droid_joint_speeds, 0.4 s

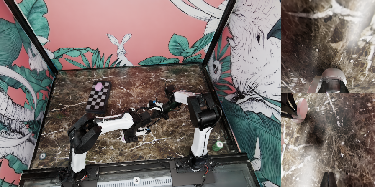R joints 11 110 63 -45 -51 -77, 282 -112 52, -18 75 -64, 98 6 -20, 0. L joints -59 111 74 -61 -6 20, 170 42 34, 0 18 -98, -99 -15 -3, 19. Camera -166 -9 986, 56 -4 -83, -7 -100 -1

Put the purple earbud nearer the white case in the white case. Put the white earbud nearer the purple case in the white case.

[0.00, 0.00, 0.00, 0.00, 0.00, 0.00, 1.00, 0.00, 0.00, 0.00, 0.00, 0.02, 0.01, 0.66]
